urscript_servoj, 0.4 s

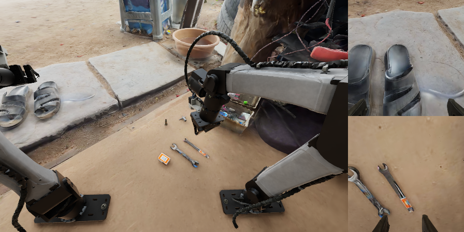R joints 32 89 64 -64 -2 12, 225 -133 87, 0 5 -100, 35 -94 -5, 38. L joints 41 103 78 -14 21 11, 423 565 173, 78 20 -59, 30 -95 7, 93. Camera -93 8 541, 65 -7 -75, -4 -100 5
servoj([0.5552, 1.5529, 1.1244, -1.1187, -0.0428, 0.2013]) # right
rq_move(151) # right
servoj([0.7130, 1.7953, 1.3608, -0.2458, 0.3670, 0.1900]) # left
rq_move(0) # left

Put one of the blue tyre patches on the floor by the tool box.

servoj([0.2687, 1.6378, 1.2821, -1.1302, 0.0261, 0.4882]) # right
rq_move(129) # right
